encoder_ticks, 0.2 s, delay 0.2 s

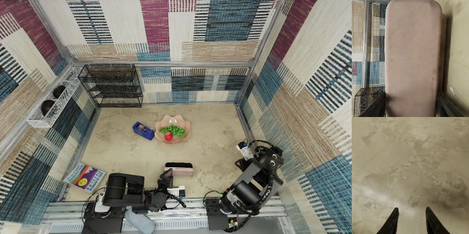R joints -51 78 43 -52 -32 -70, 203 -416 77, 43 29 -86, 37 -92 -12, 37. L joints -89 121 25 78 -61 69, 158 -26 54, 89 -43 -17, -19 -1 -98, 68. Camera -123 -60 895, 64 0 -77, -2 -100 -1
1468,2937,2541,1460,1688,1246,37,1037,3424,2329,2934,1352,2833,68

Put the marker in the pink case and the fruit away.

1307,2876,2559,1491,1890,1344,36,1037,3424,2329,2934,1352,2832,62
